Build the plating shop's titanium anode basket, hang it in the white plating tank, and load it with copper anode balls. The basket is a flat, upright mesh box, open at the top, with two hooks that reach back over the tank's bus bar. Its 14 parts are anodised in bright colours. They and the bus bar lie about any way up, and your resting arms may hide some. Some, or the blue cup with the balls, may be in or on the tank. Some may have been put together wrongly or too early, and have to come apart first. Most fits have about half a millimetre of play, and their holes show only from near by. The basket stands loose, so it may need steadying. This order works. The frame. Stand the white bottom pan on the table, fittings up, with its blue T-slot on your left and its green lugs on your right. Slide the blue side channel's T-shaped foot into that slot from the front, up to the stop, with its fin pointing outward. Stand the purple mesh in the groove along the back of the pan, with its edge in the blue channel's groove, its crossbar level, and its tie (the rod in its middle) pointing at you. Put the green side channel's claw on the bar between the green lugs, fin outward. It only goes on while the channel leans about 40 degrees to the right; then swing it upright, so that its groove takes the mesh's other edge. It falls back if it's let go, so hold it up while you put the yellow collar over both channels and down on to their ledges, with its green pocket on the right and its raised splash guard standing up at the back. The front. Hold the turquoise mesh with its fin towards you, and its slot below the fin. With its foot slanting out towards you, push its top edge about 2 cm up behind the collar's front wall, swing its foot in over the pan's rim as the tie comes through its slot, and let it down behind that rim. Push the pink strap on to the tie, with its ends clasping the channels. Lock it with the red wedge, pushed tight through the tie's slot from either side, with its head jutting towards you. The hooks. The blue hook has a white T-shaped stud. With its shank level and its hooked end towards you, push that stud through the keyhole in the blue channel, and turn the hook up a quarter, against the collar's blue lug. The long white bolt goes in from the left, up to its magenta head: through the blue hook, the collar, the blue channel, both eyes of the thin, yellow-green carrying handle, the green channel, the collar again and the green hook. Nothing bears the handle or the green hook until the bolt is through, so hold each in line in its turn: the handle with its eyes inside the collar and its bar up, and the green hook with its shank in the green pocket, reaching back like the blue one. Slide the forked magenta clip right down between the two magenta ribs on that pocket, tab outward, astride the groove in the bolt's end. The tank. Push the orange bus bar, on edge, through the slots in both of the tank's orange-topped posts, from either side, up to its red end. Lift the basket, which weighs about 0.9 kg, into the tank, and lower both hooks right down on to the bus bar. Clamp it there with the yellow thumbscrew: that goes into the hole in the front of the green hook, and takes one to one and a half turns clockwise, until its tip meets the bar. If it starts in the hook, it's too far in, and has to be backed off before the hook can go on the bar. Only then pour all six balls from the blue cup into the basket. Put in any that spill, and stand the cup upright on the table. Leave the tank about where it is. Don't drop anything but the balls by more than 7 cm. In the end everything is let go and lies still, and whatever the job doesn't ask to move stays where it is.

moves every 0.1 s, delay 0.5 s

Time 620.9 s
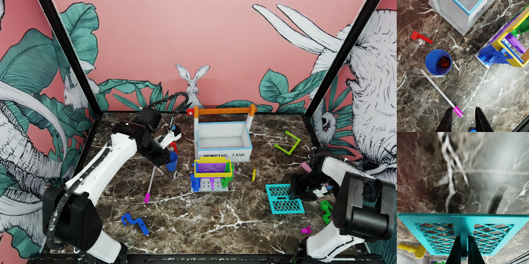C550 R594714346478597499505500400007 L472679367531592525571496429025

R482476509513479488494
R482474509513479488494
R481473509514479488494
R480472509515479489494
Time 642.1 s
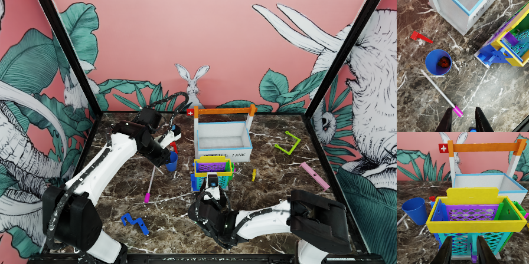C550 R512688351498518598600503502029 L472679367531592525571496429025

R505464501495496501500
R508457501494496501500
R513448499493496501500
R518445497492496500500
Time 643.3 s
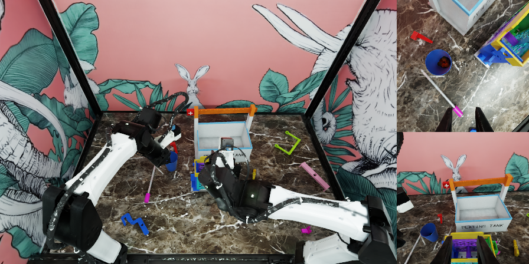C550 R519649354494526596599510504031 L472679367531592525571496429025

R513528516485495480500
R512521515488495484500
R516519518487496485507
R517521517486495485507
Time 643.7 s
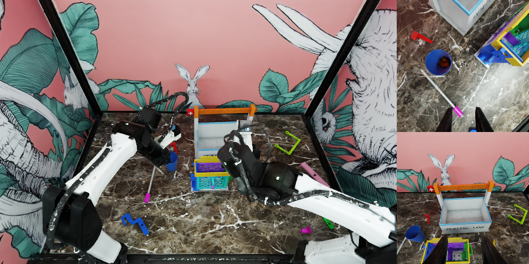C550 R532642360501536593600500499040 L472679367531592525571496429025

R515519515486495487500
R520522516485495487505
R521523515484495488505
R521521514484495489500
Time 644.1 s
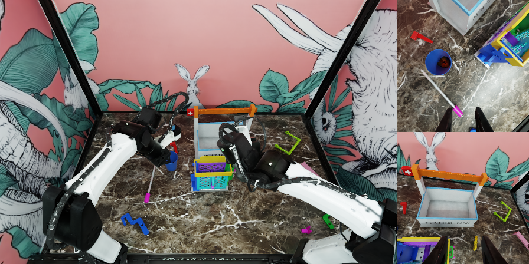C550 R537650367510546588598481499042 L472679367531592525571496429025

R522522514483495489500
R523524512482494490500
R524524511482494491500
R527525509482494492505
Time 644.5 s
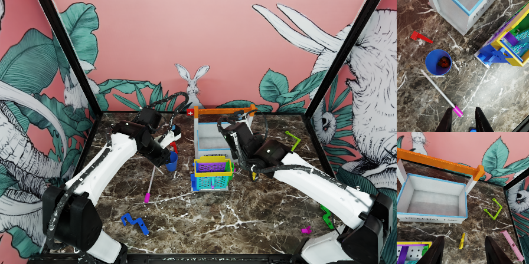C550 R544656374517555582595467502050 L472679367531592525571496429025

R527524508481493493505
R528525508480493494500
R517517503485493497500
R517518500485493498500
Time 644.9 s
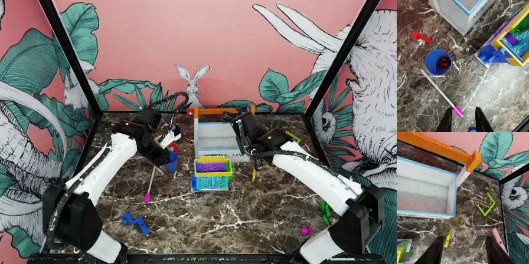C550 R553662382525564573590457507052 L472679367531592525571496429025

R521519499484493499500
R527523502482494498500
R522520501484495499500
R521521497484494500500
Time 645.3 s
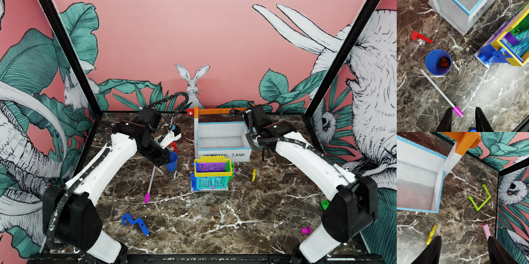C550 R565669387530573562587452514056 L472679367531592525571496429025

R522520495483493502500
R527521496482493503500
R522518496485495503500
R521520492485494504500
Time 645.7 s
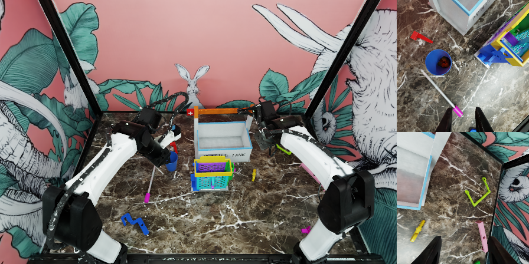C550 R575675390532579552585451522056 L472679367531592525571496429025

R521521490484493505500
R526522490483493506500
R521518491485494506500
R520519488485494507500
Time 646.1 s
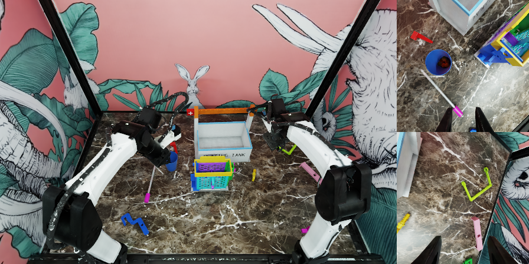C550 R585681392532585542584454529056 L472679367531592525571496429025

R520519486485493509500
R524521484484493510500
R519518485486495509500
R518518482487494511500
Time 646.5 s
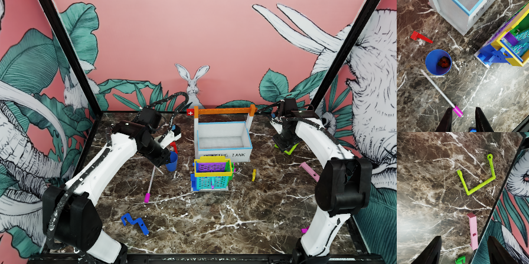C550 R596686392530590531584460535056 L472679367531592525571496429025

R517518481487494513500
R519519480487493514500
R516517482489495512500
R511515481490495512500
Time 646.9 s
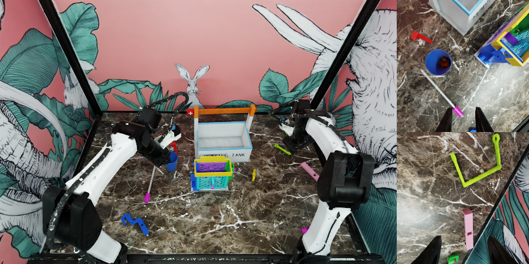C550 R607692391526594521586468540056 L472679367531592525571496429025

R504512482491494513500
R501510484492494513500
R500509484493495512500
R499509483493496511500
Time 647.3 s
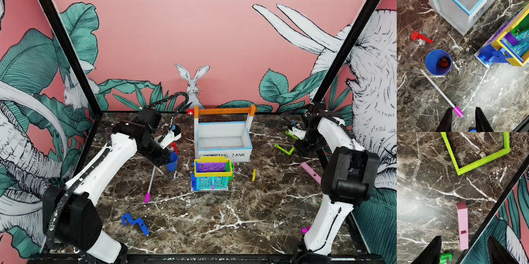C550 R618697388519597513587478543056 L472679367531592525571496429025

R496507485494496510500
R494506487494497510500
R493505488495497510500
R493505487495498510500
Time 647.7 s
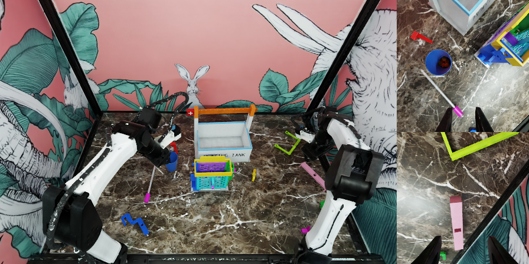C550 R624701385512599508587485546056 L472679367531592525571496429025

R494505486495498510500
R492504487495498509500
R489504489495498508500
R487502491495498508500
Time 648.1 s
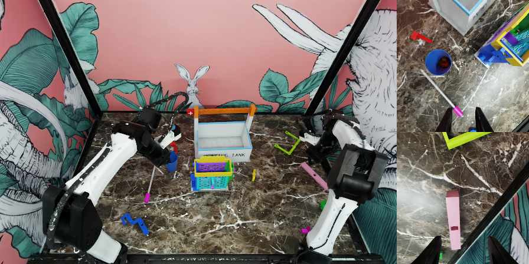C550 R628703384509599506587489547056 L472679367531592525571496429025

R486502491496498508500
R486501491496498507500
R486502490496498507500
R488502491496498506500
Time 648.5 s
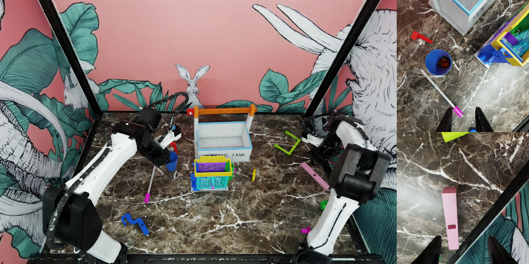C550 R630704382506600505588492548056 L472679367531592525571496429025

R491501493497499505500
R494501495498499503500
R497501498
hold
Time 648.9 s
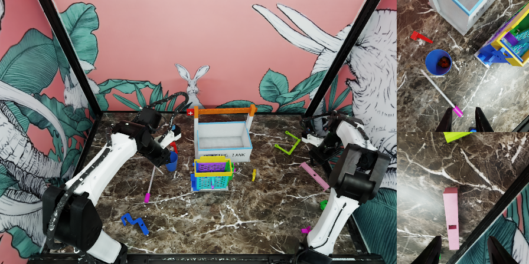C550 R629704382504600504587494548056 L472679367531592525571496429025

hold
hold
R500512500
R500521500
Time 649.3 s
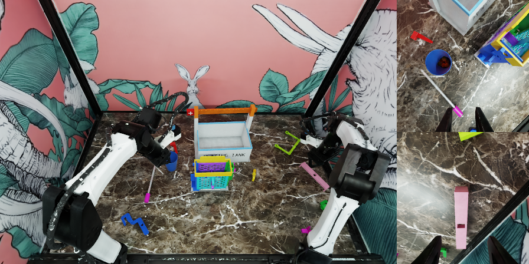C550 R627704380500600502587499549056 L472679367531592525571496429025

R499527499
R500524501
R502520504
R502517505
R502515505
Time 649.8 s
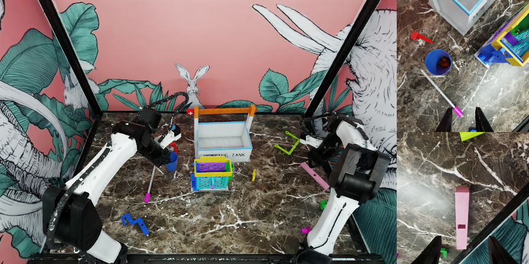C550 R627705380499600501587500549056 L472679367531592525571496429025

R501512503
R501511503
R501511502
R501512502
